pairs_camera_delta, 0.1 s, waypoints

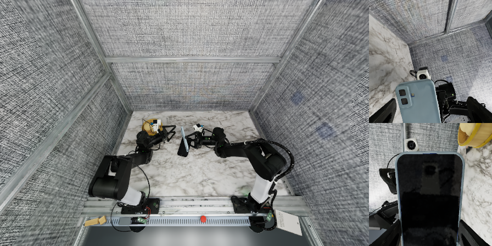R 15 106 710, -100 -1 3, 2 55 83, 74. L -65 43 711, 85 -44 29, 9 -43 -90, 93. Camera 795, 0 -64 -77

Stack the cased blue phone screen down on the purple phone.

R: position x=-3 y=-17 z=-26 rotation rx=+6.4 ry=-3.9 rz=+1.5 grip=-22 | L: position x=+1 y=+0 z=+1 rotation rx=-0.8 ry=+0.6 rz=-0.3 grip=+1
